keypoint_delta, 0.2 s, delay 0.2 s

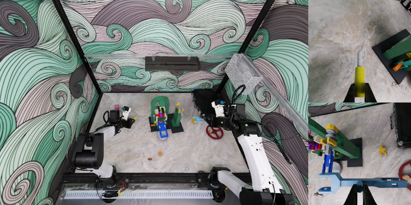R 311 629 404, -36 69 63, 93 33 17, 10. L -158 808 504, 51 61 61, 86 -32 -40, 15. Camera 887, 0 76 64, 100 0 0

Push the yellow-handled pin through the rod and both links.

R470474542461459501438462500 L543469459436499548459490524
